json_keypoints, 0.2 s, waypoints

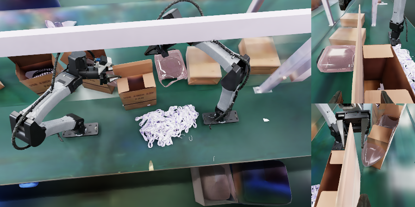R 242 -10 347, -12 86 -50, 99 13 -1, 0. L 193 135 283, 11 -95 -29, -99 -10 -4, 47. Camera -306 -7 1048, 39 -3 -92, -9 -100 -1
{"right": {"points": [256.3, -113.5, 406.8, 231.8, -11.7, 347.4, 251.6, -9.1, 347.2]}, "left": {"points": [179.9, 249.1, 317.5, 159.3, 131.5, 281.8, 226.1, 138.3, 284.3]}}

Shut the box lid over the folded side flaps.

{"right": {"points": [255.8, -110.1, 407.6, 233.7, -7.8, 348.1, 253.5, -5.4, 348.1]}, "left": {"points": [181.4, 245.9, 315.2, 160.8, 128.1, 279.3, 228.8, 135.7, 280.8]}}
